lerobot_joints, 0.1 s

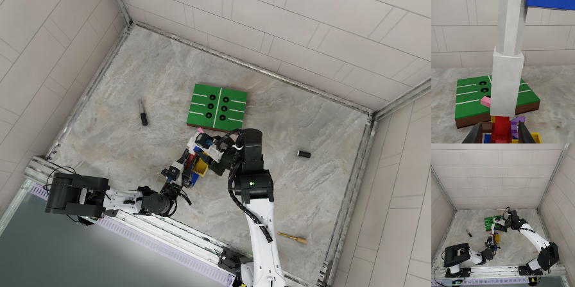R joints 28 84 74 -33 -47 -37, 284 -18 278, 11 87 -48, -99 10 -5, 38. L joints -72 106 30 76 -69 1, 257 20 167, 100 -7 0, -7 -100 0, 30. Camera 128 -128 1012, 24 10 -97, 40 -92 0
{"right_j1.pos": 27.8, "right_j2.pos": 83.7, "right_j3.pos": 73.6, "right_j4.pos": -32.6, "right_j5.pos": -46.5, "right_j6.pos": -37.4, "right_grip.pos": 40, "left_j1.pos": -71.6, "left_j2.pos": 105.5, "left_j3.pos": 30.3, "left_j4.pos": 76.2, "left_j5.pos": -68.9, "left_j6.pos": 1.2, "left_grip.pos": 32}

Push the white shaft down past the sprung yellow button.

{"right_j1.pos": 28.7, "right_j2.pos": 83.4, "right_j3.pos": 70.0, "right_j4.pos": -25.8, "right_j5.pos": -47.9, "right_j6.pos": -34.1, "right_grip.pos": 41, "left_j1.pos": -69.6, "left_j2.pos": 105.8, "left_j3.pos": 31.4, "left_j4.pos": 74.1, "left_j5.pos": -66.9, "left_j6.pos": 0.9, "left_grip.pos": 32}
